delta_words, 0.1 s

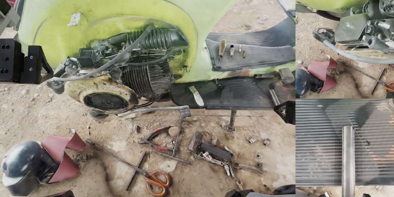R 454 456 234, -1 80 60, 100 3 -2, 40. L -257 249 213, 0 89 45, 100 0 1, 92. Camera 755, 0 86 52, 100 0 0

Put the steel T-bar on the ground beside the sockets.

R right 5 up 14 away 11 tipaway 2 tipright 1 close 1 L right 0
